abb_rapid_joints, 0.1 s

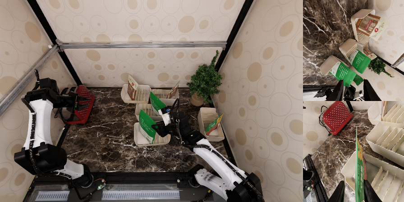R joints 31 57 41 -16 -25 14, 247 -82 212, 47 75 -46, 62 -65 -43, 31. L joints 16 87 99 -77 44 -52, 338 298 310, 49 -56 -67, 68 -24 70, 32. Camera -123 -58 889, 63 0 -78, 0 -100 0
T_ROB_R: MoveAbsJ [30.6,56.8,41.3,-15.8,-24.6,14.1], vmax, fine, tool0;
T_ROB_R: g_MoveTo 30.8;
T_ROB_L: MoveAbsJ [16.3,87.2,98.6,-77.4,43.9,-52.4], vmax, fine, tool0;
T_ROB_L: g_MoveTo 31.8;

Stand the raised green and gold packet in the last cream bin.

T_ROB_R: MoveAbsJ [30.4,57.7,41.0,-15.7,-25.2,14.0], vmax, fine, tool0;
T_ROB_R: g_MoveTo 32.0;
T_ROB_L: g_MoveTo 32.3;
